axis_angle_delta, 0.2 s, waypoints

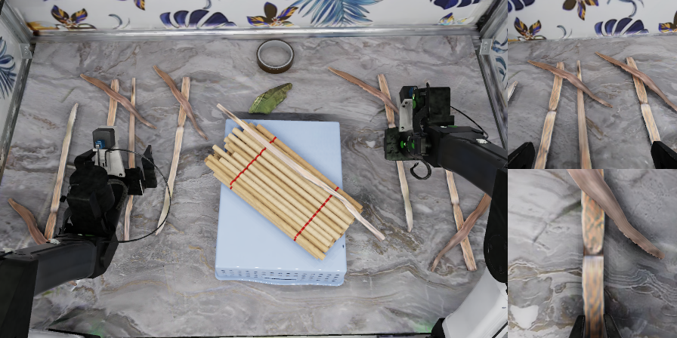R 436 -305 16, 46 0 -89, 0 -100 1, 15. L 389 269 92, 93 -2 -36, -3 -100 -3, 94. Camera 11 12 838, 41 0 -91, -1 -100 -1

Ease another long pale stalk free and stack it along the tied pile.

right position: -3.6 0.1 0.6; rotation: 0.05 0.97 0.23 2.2; gripper: 0.0
left position: 0.0 0.0 0.0
